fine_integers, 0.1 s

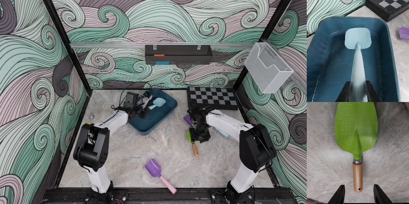R 263 -172 74, -9 -1 -100, 0 -100 1, 46. L 448 108 138, 58 -49 -66, -66 -75 -2, 24. Camera -127 75 884, 65 -1 -76, -1 -100 0
26319,-17201,7379,31323,-24,-1342,4638,44820,10771,13781,24597,-9323,11316,2433

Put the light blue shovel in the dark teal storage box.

26279,-17530,7461,31417,-40,-1000,4634,44551,10345,13642,24366,-9553,10878,0
